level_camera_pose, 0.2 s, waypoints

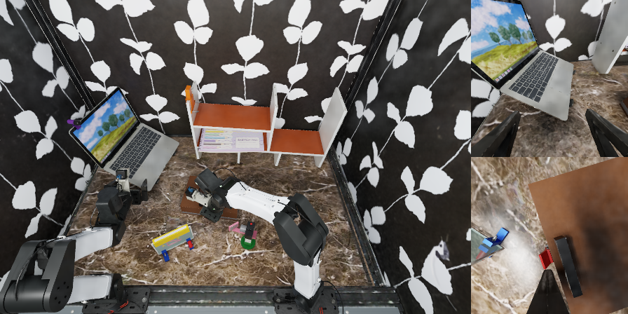R -85 807 410, -31 93 19, 42 -5 91, 0. L -384 749 504, -7 26 96, 99 11 4, 96. Camera 882, 1 76 65, 100 -2 0
R479702352469593519542495591000 L404687376493526596599511504096

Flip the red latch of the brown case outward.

R477701352467593518540496592000
